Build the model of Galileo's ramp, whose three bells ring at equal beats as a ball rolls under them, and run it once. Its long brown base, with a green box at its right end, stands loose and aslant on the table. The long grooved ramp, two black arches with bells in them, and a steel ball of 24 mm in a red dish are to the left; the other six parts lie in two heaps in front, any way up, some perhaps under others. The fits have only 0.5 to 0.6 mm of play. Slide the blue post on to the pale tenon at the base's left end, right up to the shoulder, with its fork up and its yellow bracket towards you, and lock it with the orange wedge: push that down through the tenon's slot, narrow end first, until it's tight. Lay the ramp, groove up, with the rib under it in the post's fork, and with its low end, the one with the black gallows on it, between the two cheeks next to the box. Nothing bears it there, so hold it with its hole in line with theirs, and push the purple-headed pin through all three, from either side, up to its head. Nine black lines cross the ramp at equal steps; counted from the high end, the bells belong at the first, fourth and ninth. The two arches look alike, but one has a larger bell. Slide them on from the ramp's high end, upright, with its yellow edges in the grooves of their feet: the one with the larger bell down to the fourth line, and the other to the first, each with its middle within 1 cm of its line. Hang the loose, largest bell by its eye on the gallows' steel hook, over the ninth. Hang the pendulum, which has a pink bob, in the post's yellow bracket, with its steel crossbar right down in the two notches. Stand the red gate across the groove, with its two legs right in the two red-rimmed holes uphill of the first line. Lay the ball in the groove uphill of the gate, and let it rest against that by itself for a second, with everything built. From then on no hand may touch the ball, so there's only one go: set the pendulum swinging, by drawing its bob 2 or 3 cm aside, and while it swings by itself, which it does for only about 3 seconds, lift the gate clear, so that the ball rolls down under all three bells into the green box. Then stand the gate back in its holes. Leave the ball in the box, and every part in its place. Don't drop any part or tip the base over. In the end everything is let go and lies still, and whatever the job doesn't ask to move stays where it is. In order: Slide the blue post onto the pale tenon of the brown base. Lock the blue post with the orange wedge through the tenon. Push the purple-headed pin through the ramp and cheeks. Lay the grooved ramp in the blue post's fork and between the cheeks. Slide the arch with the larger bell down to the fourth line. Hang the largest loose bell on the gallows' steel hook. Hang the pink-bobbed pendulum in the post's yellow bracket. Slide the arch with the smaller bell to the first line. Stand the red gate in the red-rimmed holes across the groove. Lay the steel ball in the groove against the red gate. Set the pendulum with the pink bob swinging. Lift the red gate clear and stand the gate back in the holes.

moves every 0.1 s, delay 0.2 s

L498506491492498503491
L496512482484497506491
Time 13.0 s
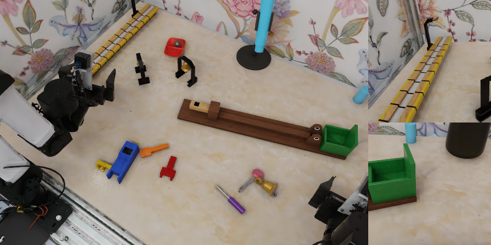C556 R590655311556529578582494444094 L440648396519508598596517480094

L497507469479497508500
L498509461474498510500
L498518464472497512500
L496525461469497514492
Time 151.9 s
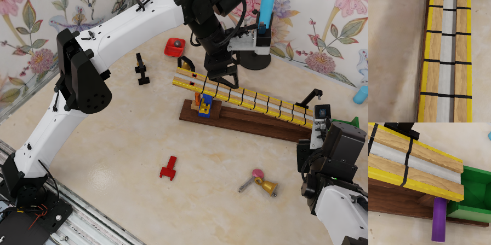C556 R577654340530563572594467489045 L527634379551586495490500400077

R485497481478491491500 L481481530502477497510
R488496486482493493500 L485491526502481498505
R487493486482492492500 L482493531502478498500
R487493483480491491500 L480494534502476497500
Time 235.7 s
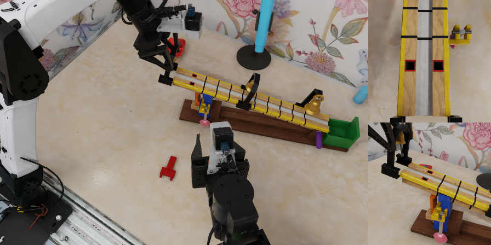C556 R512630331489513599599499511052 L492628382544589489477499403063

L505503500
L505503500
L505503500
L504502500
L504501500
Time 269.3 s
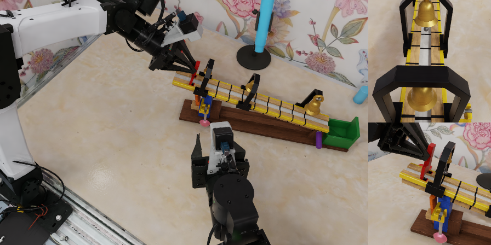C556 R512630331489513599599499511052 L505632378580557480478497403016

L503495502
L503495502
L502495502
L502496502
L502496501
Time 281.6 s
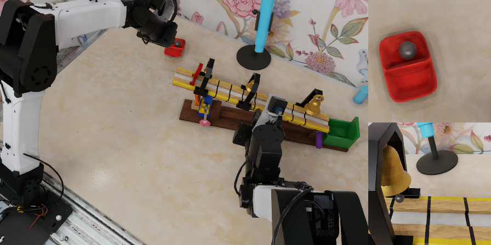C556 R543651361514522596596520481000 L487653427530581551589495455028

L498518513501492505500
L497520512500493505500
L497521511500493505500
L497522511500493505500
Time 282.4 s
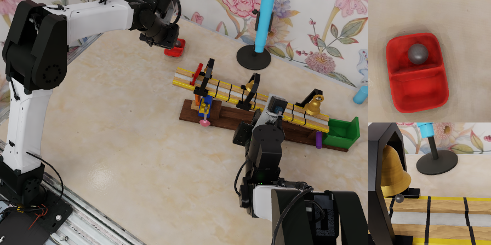C556 R543651361514522596596520481000 L487657430526581552592495461028

L496514506500496505500
L496514506500496505500
L496513504500497504500
L497509501500498503500
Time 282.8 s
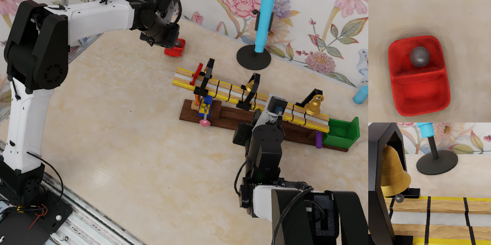C556 R543651361514522596596520481000 L487658432525581553593496463028

L498503500
hold
L499502499
L499502499
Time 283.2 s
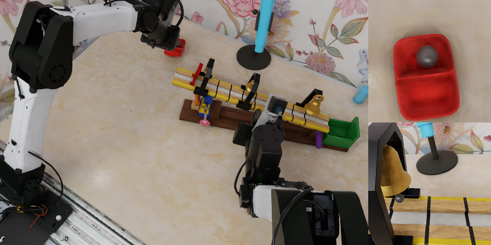C556 R543651361514522596596520481000 L487660432521582554593499465028

L500502499
L500502499
hold
hold
hold
L500502499
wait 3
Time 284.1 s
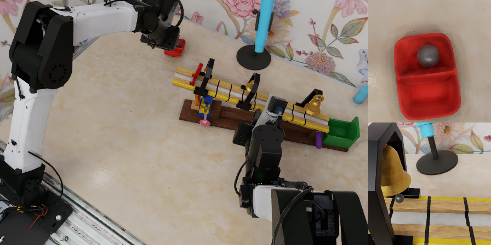C556 R543651361514522596596520481000 L486660432521582553594499465028

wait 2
R498501501 L503508506495502499500
R496501502499500501500 L505517511490504497500
R495501503 L508520524490504496500
R494501503 L506518531492503495500
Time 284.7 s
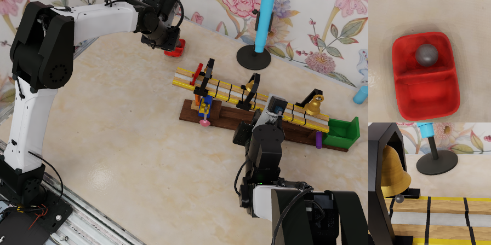C556 R543651361514522596596520481000 L488662433523583551593497463028

R495502502 L503511532494502495500
R496503501 L501503521496502497500
R494503501 L502502514498503498500
R493503501 L503504510499503499500
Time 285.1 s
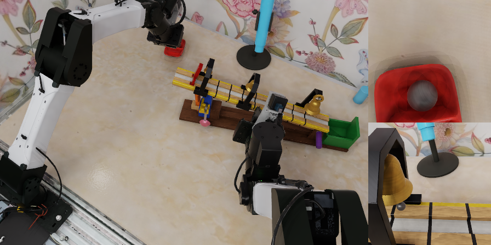C556 R543650362514522596596521481000 L491669444527585546593489464028

R493503501 L503504509
R492502500 L501507509
R492502500 L500507507
R492502500 L500505508
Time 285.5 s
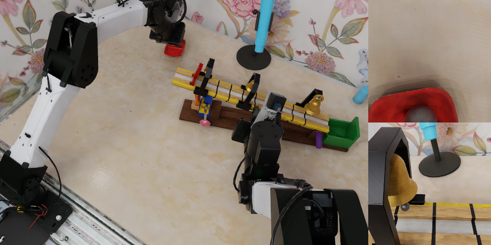C556 R542651363514522596596521481000 L492671446529585545592488463028

R492501501 L499504508
R494501500 L499502507
R494501500 L499502507
R493501500 L499502507
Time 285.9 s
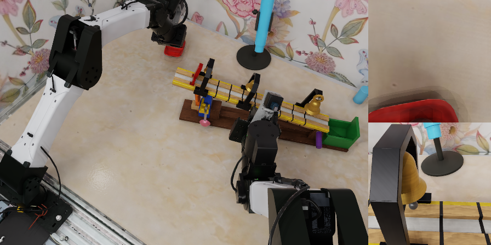C556 R541650363514522597596521482000 L493674447529585545592488463028

R491501501 L498501506
R490499501500500500500 L497500504
R490499501 L496500503
R491500501 L496500503
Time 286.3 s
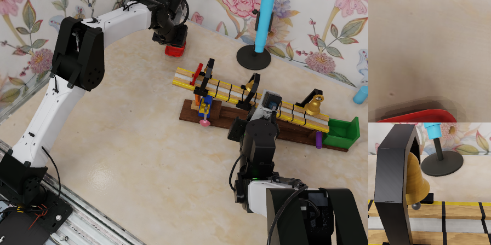C556 R541650363515523596596520480000 L494674448529584545592488463028

R491500501 L496500503
R491500501 L497500502
R491499501 L497499501
R491499500 L499498501
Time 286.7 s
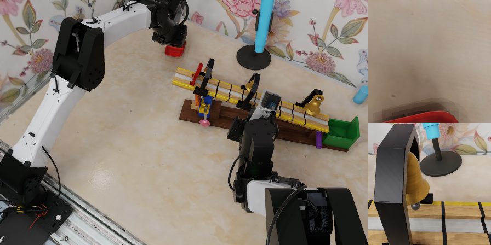C556 R541650363516523596596520479000 L494675449529585544592488462028

R491499500
R492499501 L501498501
R492499501
R492499501500497501500
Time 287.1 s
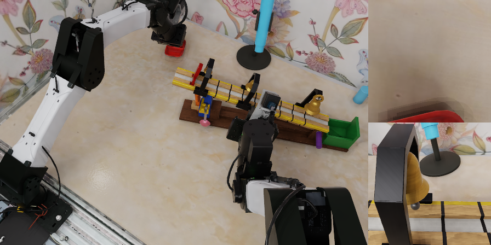C556 R540650363517523596596520478000 L493674449529585544592488462028

R493499501
R494499501
R498500500
hold
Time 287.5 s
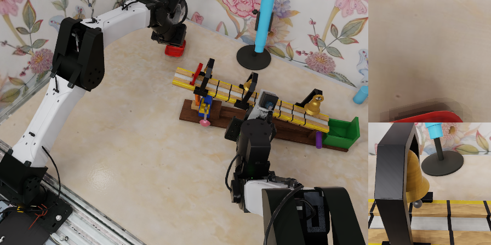C556 R539650363516523596596521480000 L493674449529585544592488462028

hold
hold
hold
hold
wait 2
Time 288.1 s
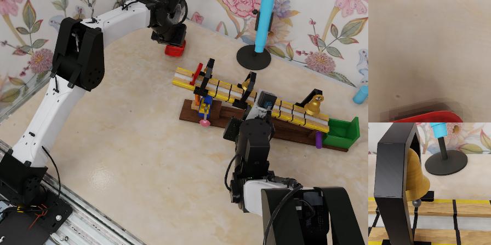C556 R538650364514523596596521481000 L493674449529585544592488462028

R502500499
R502500499
R504498491 L500500500500500500472
R506495483 L500500500500500500472
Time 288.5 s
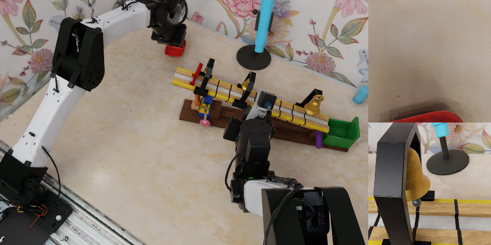C556 R538650364513523596596521482000 L493674449529585544592488462028

R507493474501502499500 L500500500500500500477
R509487471502503498500 L500500500500500500477
R500482473504502496500 L500500500500500500477
R490478475506499494500
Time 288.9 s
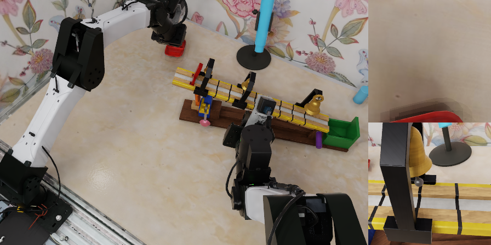C556 R537652358510526596596521484000 L493674449529585544592488462023

R477478482507496491500
R468478488507494489500
R467479493507494488500
R471481494507494488500
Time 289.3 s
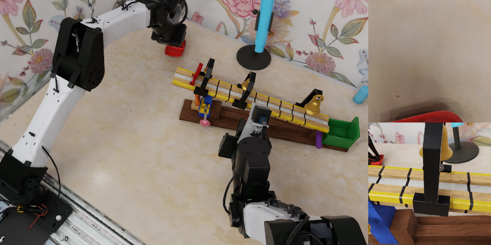C556 R528648352503523597598517493000 L493674449529585544592488462023

R476481494507496489500
R481482495507497490500
R485482496507498491500
R493483497506500493500
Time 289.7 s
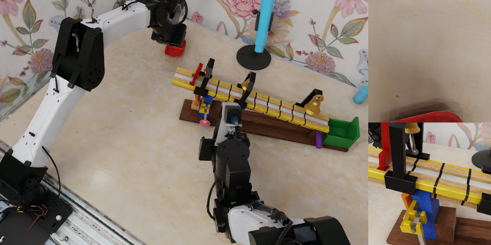C556 R515646351493520598599509505000 L493674449529585544592488462023

R496482498506502494500
R498482499506502495500
R498481499507502496500
R499481500507503497500
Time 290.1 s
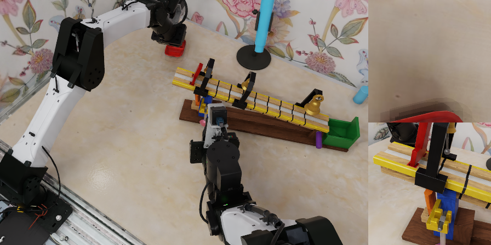C556 R510645350489519597599504511000 L493674449529585544592488462023

R499481500507503497500
R499481500507503497500
R500480501507503497500
R503481502506504498500
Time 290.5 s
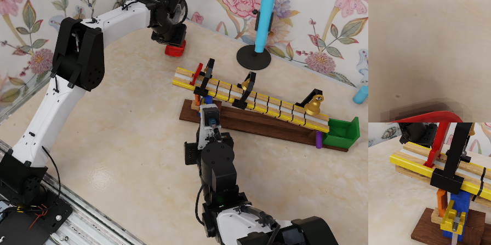C556 R507645350486519597599502514000 L493674449529585544592488462023

R506481502506504499500
R507482502506505499500
R508483502506505499500
R508483502506505499500
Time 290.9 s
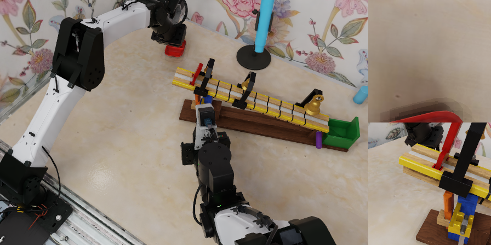C556 R506644350485518597599501515000 L493674449529585544592488462023

R508483502506505499500
R507484502505505499500
R506487501504504499500
R504492501502503500500
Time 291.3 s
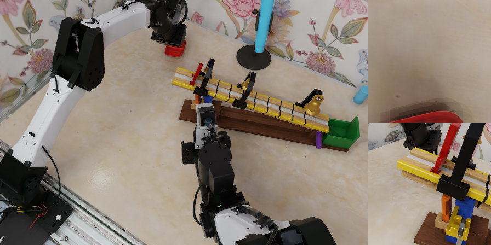C556 R507642350487516598599500513000 L493674449529585544592488462023

R502498500
hold
R499502500
R499503500
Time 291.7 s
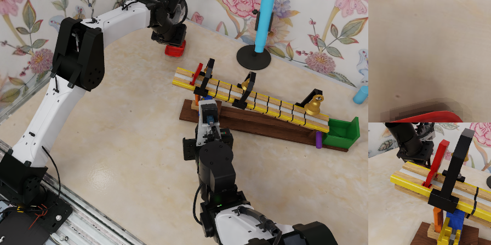C556 R508639350490513599599499510000 L493674449529585544592488462023

R499503500
R500503500
R500502500
R499502500
R499502500
R499502500
R500503500
R500503500
R500503500 L499495498499500501490
R500502500 L498489496498500501490
L500479500500500500490
L502470504503500498490
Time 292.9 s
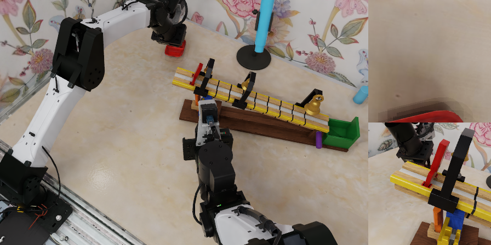C556 R508639350490513599599499510000 L493674449529585543592488462023

L505462504506501495490
L506459502507503494490
L508452488507509494490
L510437477508515493490
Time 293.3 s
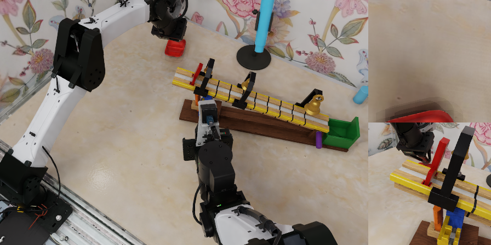C556 R508640350490514599599499510000 L494670449530585544591488461023

L511425466510521492490
L512429478512518491490
L512435475511520492490
L512447471510522493490
